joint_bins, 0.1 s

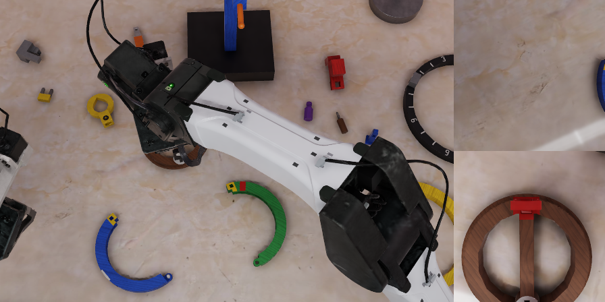R joints 52 133 116 -57 11 34, 347 79 87, 33 9 -94, 28 -96 0, 27. L joints 4 52 41 -56 12 26, 201 285 131, 39 -18 -90, -41 -91 0, 34. Camera -6 -1 845, 39 0 -92, 0 -100 0

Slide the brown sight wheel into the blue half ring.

127 132 127 133 128 127 69 129 128 128 128 129 129 93
